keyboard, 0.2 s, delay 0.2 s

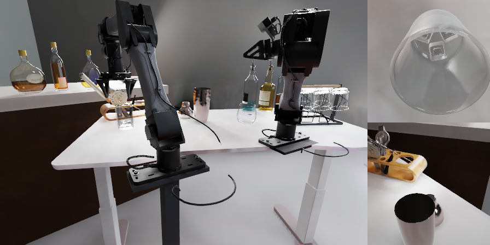R 270 -30 821, -81 22 54, 56 2 83, 91. L -269 125 781, -1 100 -2, 99 1 -13, 92. Camera 276, 0 30 95, 100 0 0

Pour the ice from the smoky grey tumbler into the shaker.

L> a1 w1
